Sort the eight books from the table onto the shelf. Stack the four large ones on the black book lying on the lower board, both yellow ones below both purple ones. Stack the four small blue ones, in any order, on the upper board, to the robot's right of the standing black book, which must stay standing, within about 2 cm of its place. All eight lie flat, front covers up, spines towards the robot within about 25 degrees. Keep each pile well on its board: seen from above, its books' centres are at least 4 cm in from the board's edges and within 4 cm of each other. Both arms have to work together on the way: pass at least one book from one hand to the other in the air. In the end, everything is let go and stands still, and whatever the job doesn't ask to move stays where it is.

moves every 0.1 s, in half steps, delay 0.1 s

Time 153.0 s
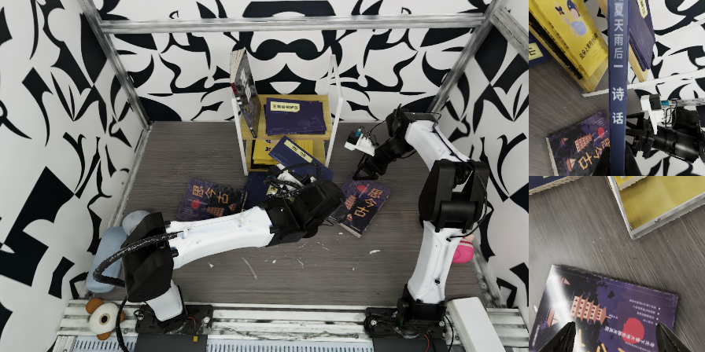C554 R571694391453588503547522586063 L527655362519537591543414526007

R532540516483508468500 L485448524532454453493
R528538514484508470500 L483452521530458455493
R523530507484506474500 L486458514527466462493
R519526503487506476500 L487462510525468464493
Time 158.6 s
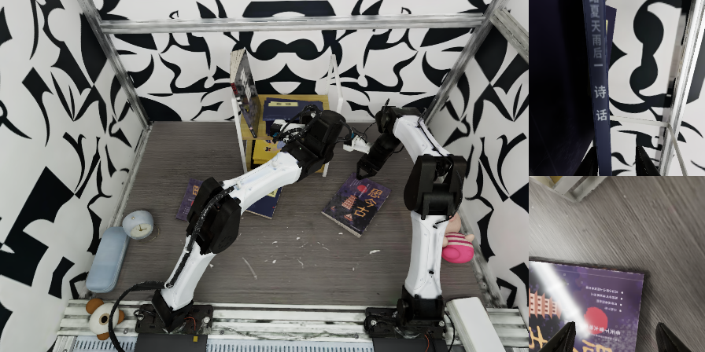C554 R579704397476597496558517579063 L527648413493522597498402522029

L499542504489502506500
L499530506492502503500
L499520506
L499518506
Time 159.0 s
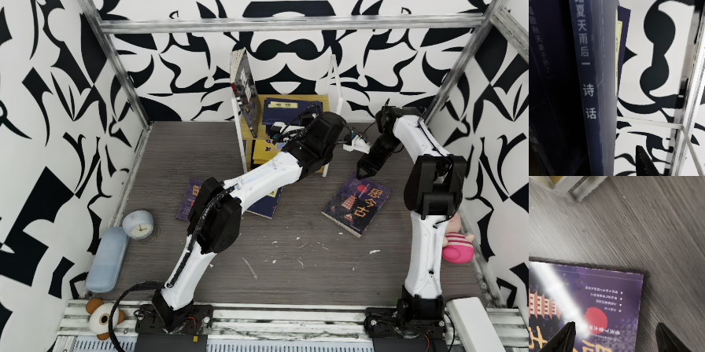C554 R579704397476597497558517580063 L527652413493526596501403526029

L499514506
L499508504
hold
hold
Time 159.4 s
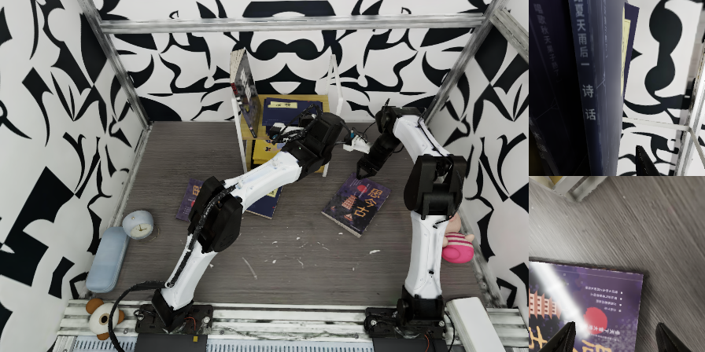C554 R579704397476597497558517580063 L527654414493527596501404527029

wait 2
L500502500486500502500
L500504502472500502500
L499506494465502509500
L491520481460504516500
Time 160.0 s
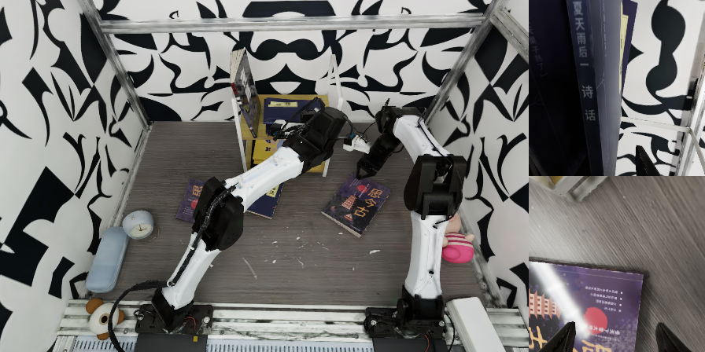C554 R579704397476597497558517580063 L528650416494532594499405532029

L487540447463506523500
L486548425467508527500
L485542409479508525500
L489502405496506513500
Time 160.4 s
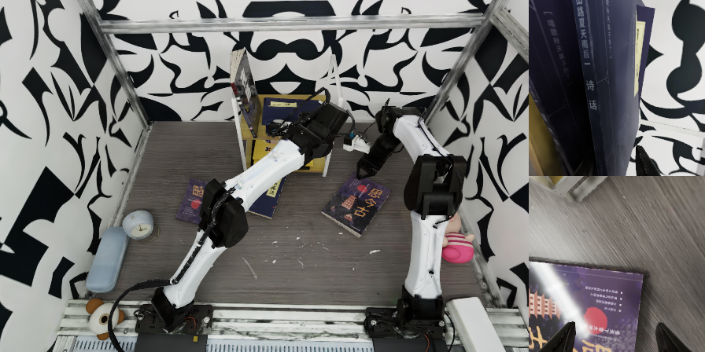C554 R579704397476597497558517580063 L526656410491545589508411546029

L494486414501506510500
L499478436505504505500
L496468456508500503500
L489462461508498501500
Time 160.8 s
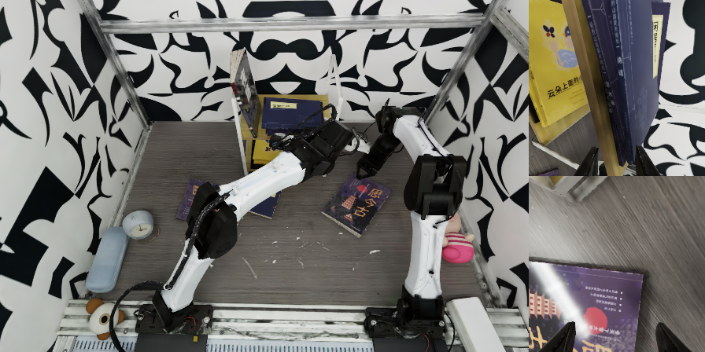C554 R579704397476597497558517580063 L528659398494548588516414548029

L485456466508498501500
L485456468508498501500
L487460467506498501500
L489466467505498503500
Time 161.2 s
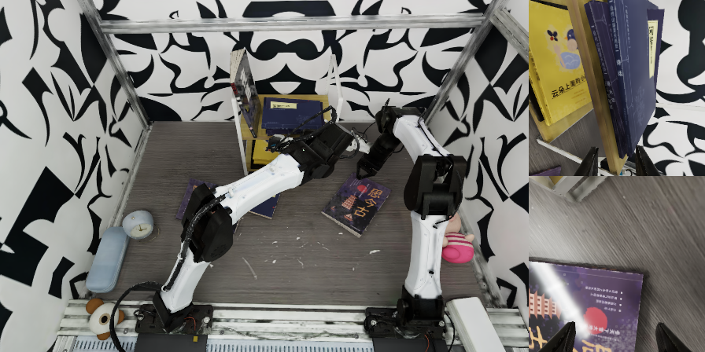C554 R579704397476597497558517580063 L526656396493546588516413547029

L489470467
L485472468503498506500
L484472472505498503500
L483472476
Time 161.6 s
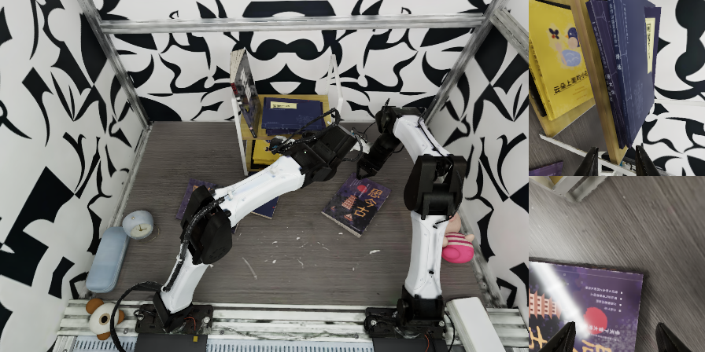C554 R579704397476597497558517580063 L527655393494546589517413546029

L483476480
L486476484
L488478484
L490478487
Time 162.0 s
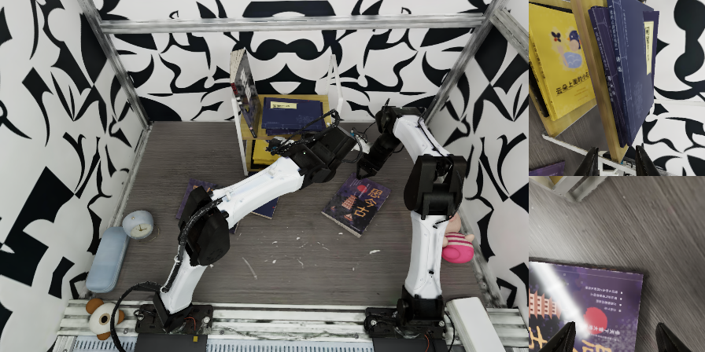C554 R579704397476597497558517580063 L526654392493545589518413546029

L493484491
L494494497
L496506501
L500508500
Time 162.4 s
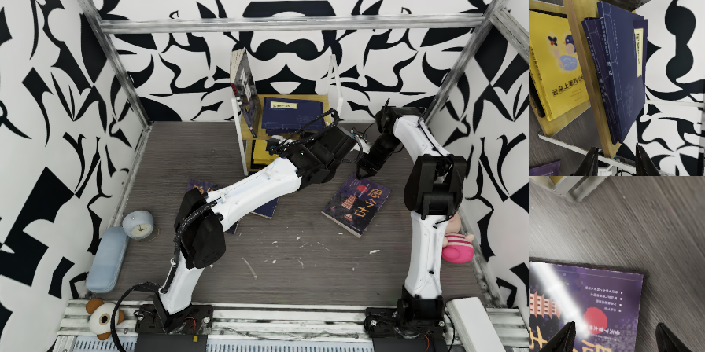C554 R579704397476597497558517580063 L525651391492544590517412544029

L500506500
L500504502
L500504500
L502504500
L502504500
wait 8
L504508501497506508505
L508514501494510515505
L514522500490520528506
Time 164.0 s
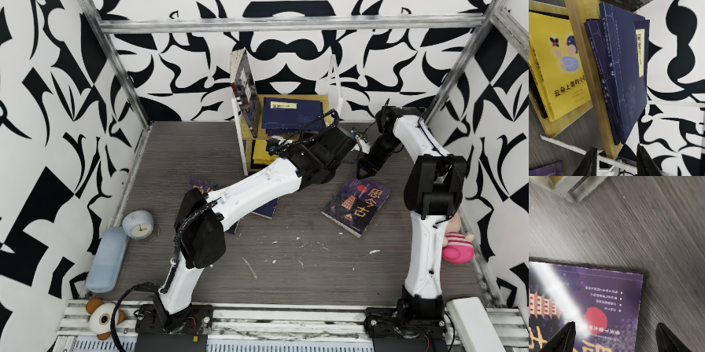C554 R579704397476597497558517580063 L525651391492544589519413545033

L522530499487528536500
L526536498484534543505
L530540498484538545500
L530540498484540545500
